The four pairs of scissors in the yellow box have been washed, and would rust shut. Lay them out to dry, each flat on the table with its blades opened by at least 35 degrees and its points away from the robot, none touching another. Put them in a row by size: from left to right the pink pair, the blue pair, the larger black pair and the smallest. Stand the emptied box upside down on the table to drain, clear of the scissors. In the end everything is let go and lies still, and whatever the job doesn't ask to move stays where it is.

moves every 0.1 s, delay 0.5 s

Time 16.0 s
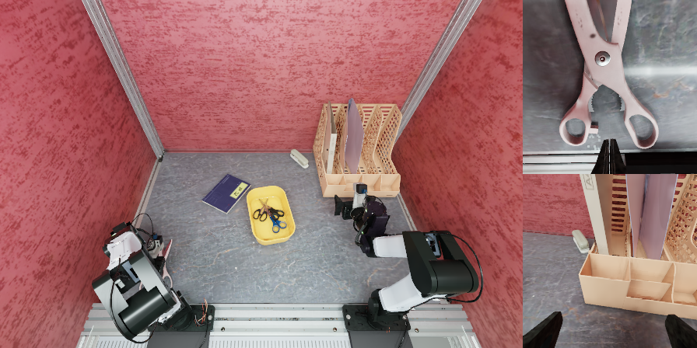C551 R584694382490526596599495511092 L409718310504599490600497501003

L500503504
L501503503
L501502502
L501502501
hold
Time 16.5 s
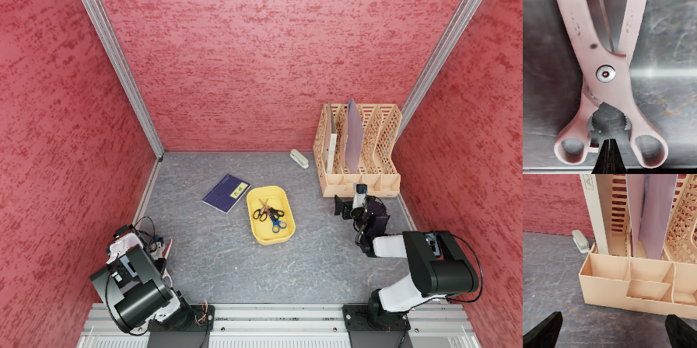C551 R584694382490526596599495511092 L408723310503599490600497502003

hold
hold
hold
hold
L500500500500500500539
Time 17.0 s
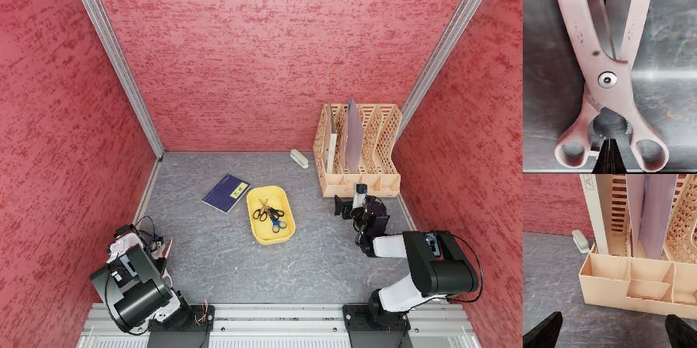C551 R584694382490526596599495511092 L408723311503600491600497502003

L500500500500500500539
L500500500500500500521
hold
hold
hold
L500500499500500500492
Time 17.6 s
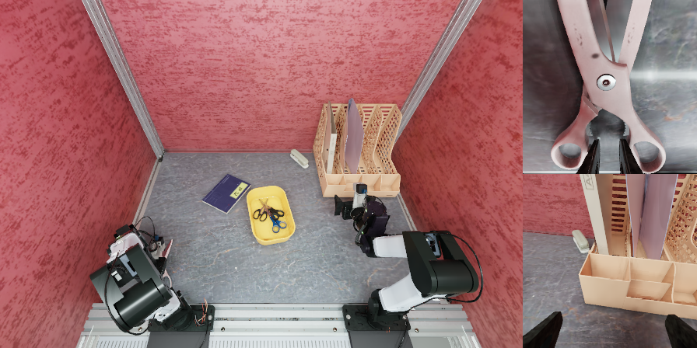C551 R584694382490526596599495511092 L408723311503600492600497502030

L500500499500500500492
hold
hold
hold
hold
hold
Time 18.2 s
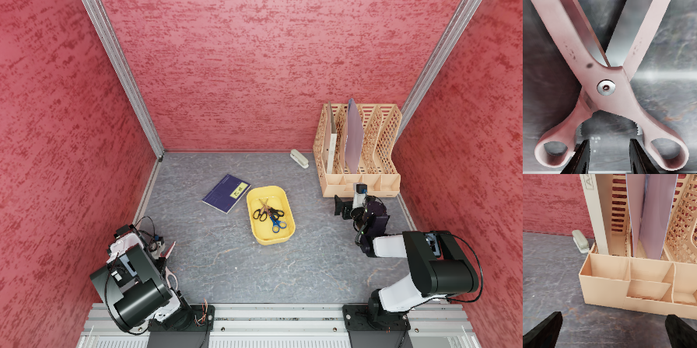C551 R584694382490526596599495511092 L408723311503600492600497502036

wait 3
L500491501
L500482501
L500459501500497500500
L498439503501494501500
L515436511501489500500
L537444515500486497500
L562467521497485494500
L572482525497481494500
L574490531498478496500
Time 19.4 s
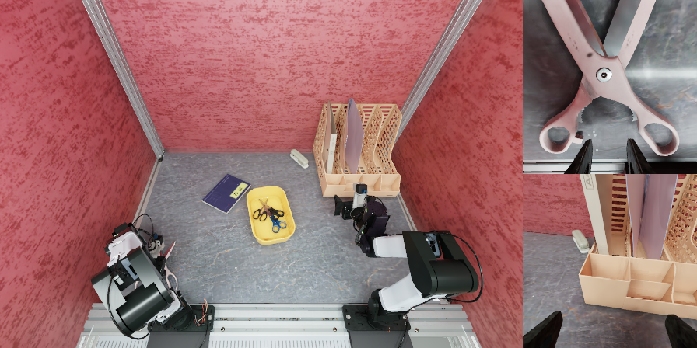C551 R584694382490526596599495511092 L408717312503600492600497503034

L571492536499475497500
L568493542500473498500
L568493545502472499500
L569494548503473499500
L570494549504474499500
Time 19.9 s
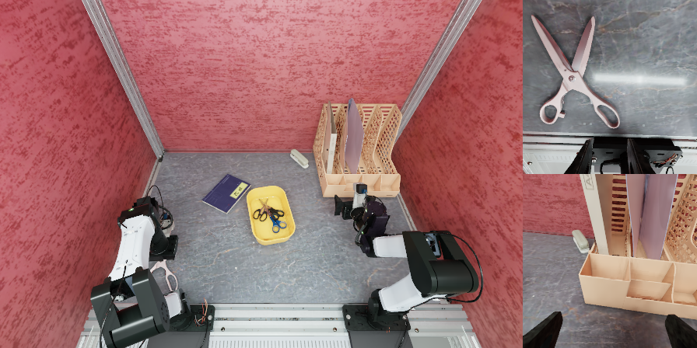C551 R584694382490526596599495511092 L425702322504600494600497508034

L570494550504475498495
L570495550504476498495
L570495549503478499500
L570496548503479499500
L570496546502480499500
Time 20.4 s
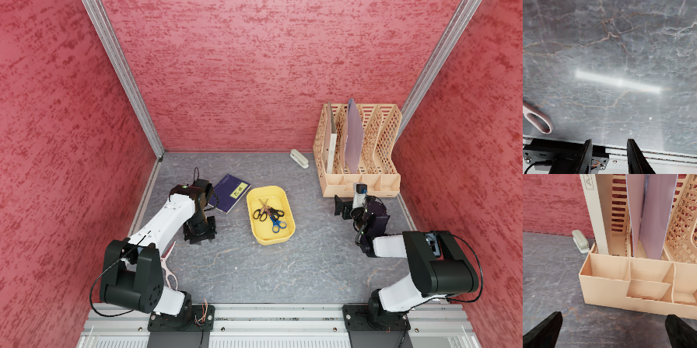C551 R584694382490526596599495511092 L453700337506600493596496527033

L568497542501480499500
L567497540500480500500
L566498538499481501500
L557508532498483502500
L547517525497485503500
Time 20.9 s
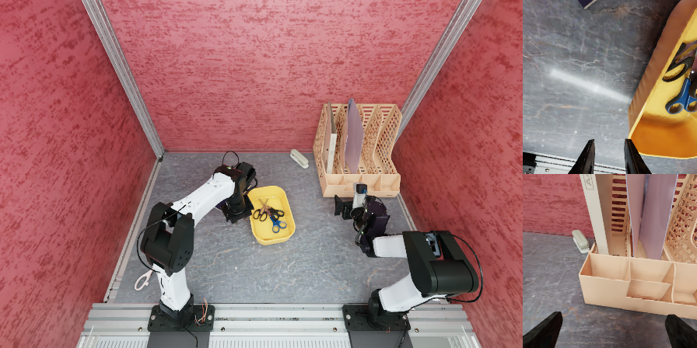C551 R584694382490526596599495511092 L486699359510599500587491548029

L522525509495488505500
L504526501495492505500
L492518494496495506500
L494508498499497504500
L498499503502498501500
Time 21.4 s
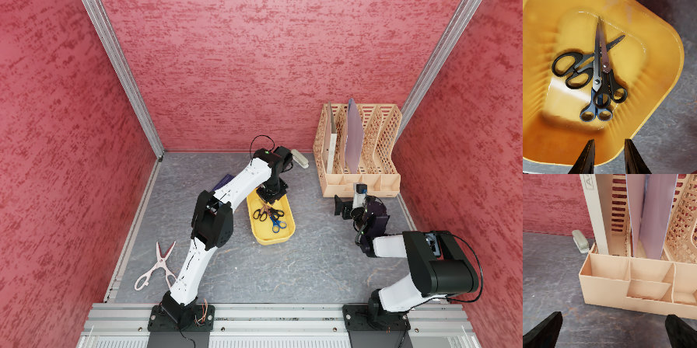C551 R584694382490526596599495511092 L513698377515599506578485561029

L499498504502498501500
L499498504
L498497503
L498497503
L499498503
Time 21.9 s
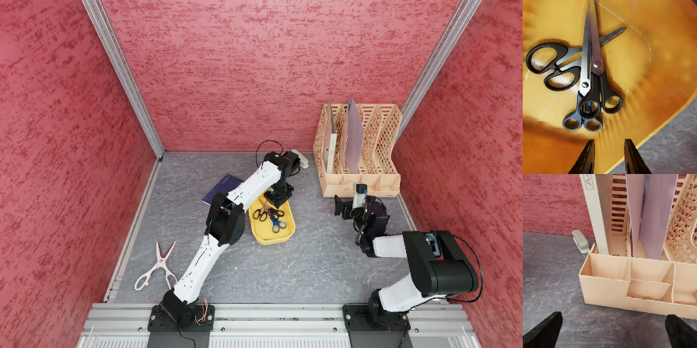C551 R584694382490526596599495511092 L516706377511599501573492567029

L499498502
L500498501
hold
hold
hold
